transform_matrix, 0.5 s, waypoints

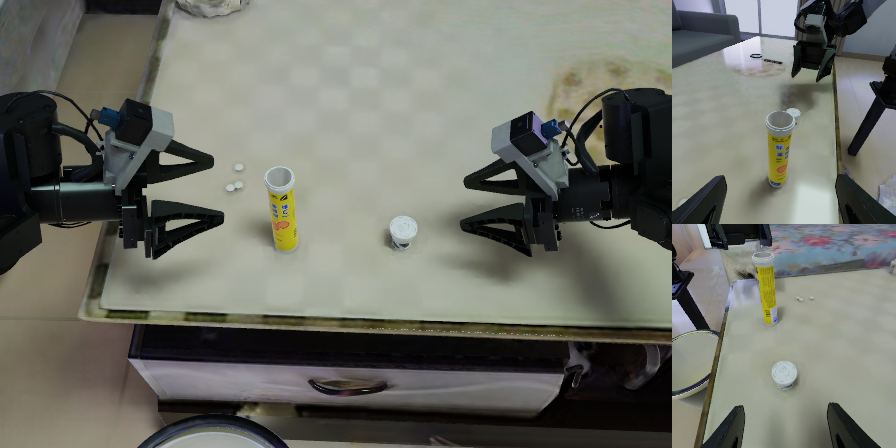R 337 -142 99, 15 92 -36, 99 -17 -2, 59. L 321 146 135, 23 -95 -22, -97 -25 6, 79. Camera -120 0 718, 57 1 -82, 2 -100 0
right matrix: 0.074 0.986 0.150 0.337 0.350 -0.167 0.922 -0.142 0.934 -0.015 -0.358 0.099; gripper: 0.059
left matrix: 0.109 -0.967 0.229 0.321 -0.201 -0.247 -0.948 0.146 0.974 0.057 -0.221 0.135; gripper: 0.079

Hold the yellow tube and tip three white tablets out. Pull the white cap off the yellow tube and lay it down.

right matrix: 0.074 0.986 0.150 0.336 0.350 -0.167 0.922 -0.142 0.934 -0.015 -0.358 0.099; gripper: 0.060
left matrix: 0.071 -0.969 0.236 0.320 -0.196 -0.246 -0.949 0.151 0.978 0.022 -0.207 0.145; gripper: 0.080
